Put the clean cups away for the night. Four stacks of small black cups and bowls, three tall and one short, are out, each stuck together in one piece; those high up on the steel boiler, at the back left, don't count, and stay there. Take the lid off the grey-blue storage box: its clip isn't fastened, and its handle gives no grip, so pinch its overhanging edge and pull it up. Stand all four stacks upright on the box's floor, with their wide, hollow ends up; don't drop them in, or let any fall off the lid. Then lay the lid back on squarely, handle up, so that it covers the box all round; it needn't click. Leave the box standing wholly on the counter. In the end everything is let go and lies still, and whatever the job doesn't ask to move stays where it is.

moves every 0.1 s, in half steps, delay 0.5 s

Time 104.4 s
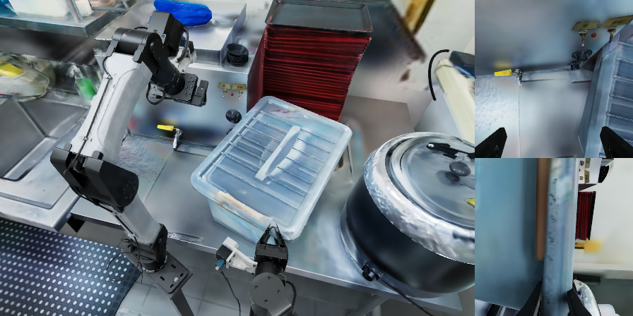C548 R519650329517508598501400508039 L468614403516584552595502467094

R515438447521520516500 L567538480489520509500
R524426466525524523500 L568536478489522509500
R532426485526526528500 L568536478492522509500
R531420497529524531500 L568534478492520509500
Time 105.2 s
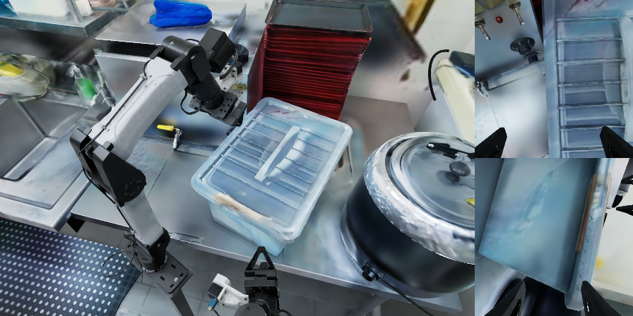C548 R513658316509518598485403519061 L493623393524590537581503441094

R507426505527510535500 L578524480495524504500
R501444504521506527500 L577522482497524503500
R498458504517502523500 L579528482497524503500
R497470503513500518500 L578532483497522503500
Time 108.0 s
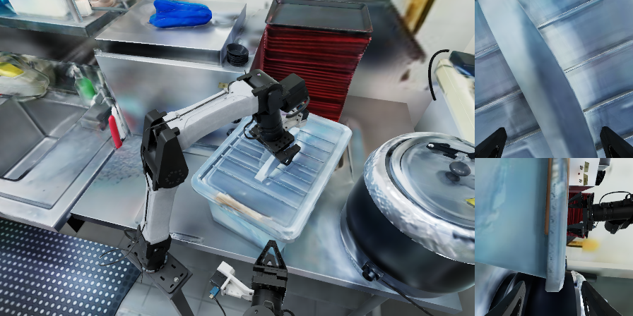C548 R517647316517507598500400507061 L527647382520596517556503417094

L499518493494502505500
L499518493494502505500
L500516494494502505500
L500516494494502505500
L488484486500502494500
L477452480507502486500
L468426475511502480500
L462398472515500474500
L472402482516498476500
L481416490516498479500
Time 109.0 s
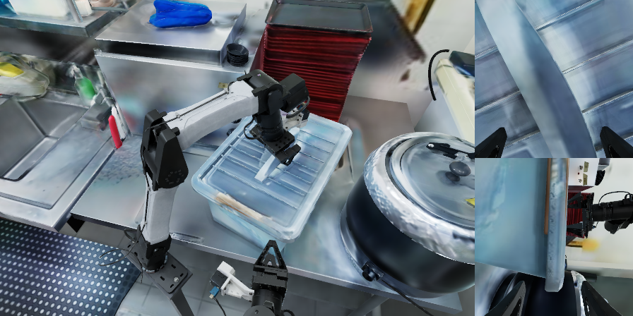C548 R517647316517507598500400507061 L527647382521596517555503417094

L487444498511498485500
L493460501509498489500
L493460501508498491500
L493458504511498491500
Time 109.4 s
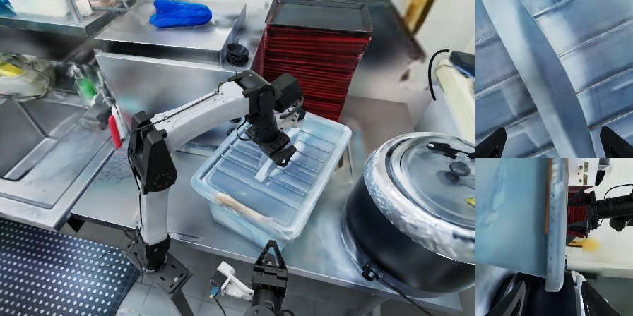C548 R517647316517507598500400507061 L524643379526595518554501416094

L494458502511498491500
L495460504511498491500
L498470504508498493500
L498486504
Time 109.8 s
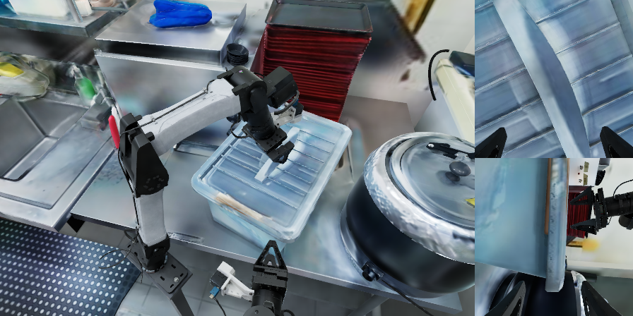C548 R517647316517507598500400507061 L523640378529594519554501416094

hold
L500506503
L501506502
L501506502
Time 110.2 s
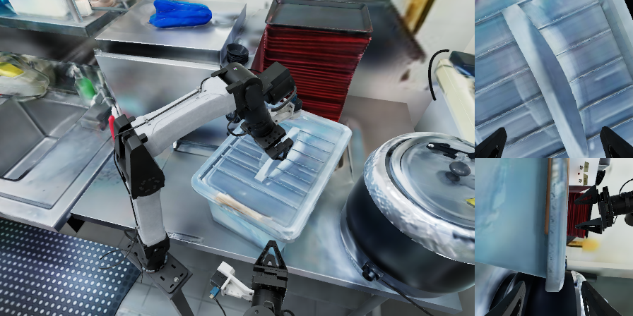C548 R517647316517507598500400507061 L522635377533592522554501416094

L501506502
L500506500
L503506500
L500506500
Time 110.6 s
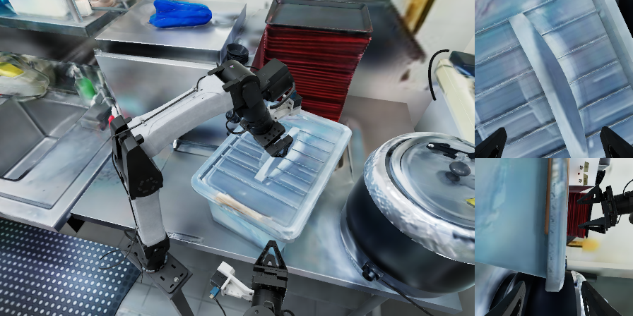C548 R517647316517507598500400507061 L522634378533591523554502416094

L502506499
L500506500
L500506500
L500506500
L500506500
L501506502
L500506500
L500506500
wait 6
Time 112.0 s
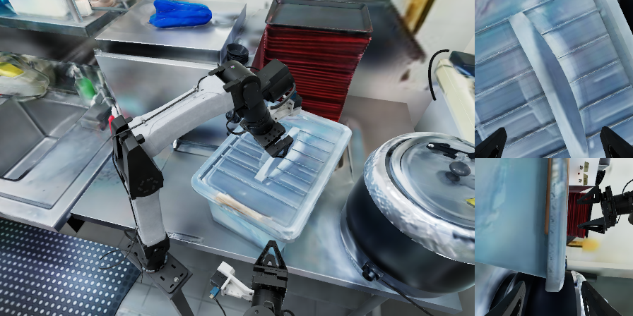C548 R517647316517507598500400507061 L522634378533591523554502416094

hold
hold
hold
hold
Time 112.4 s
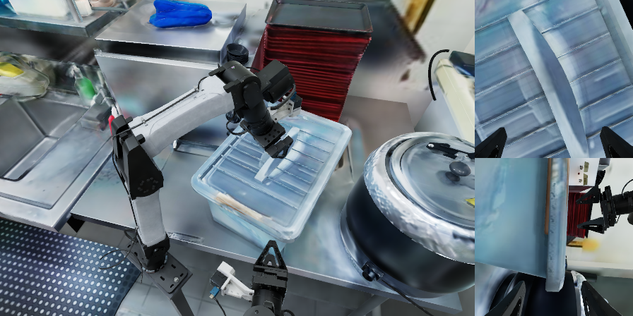C548 R517647316517507598500400507061 L522634378533592523554502416094

done
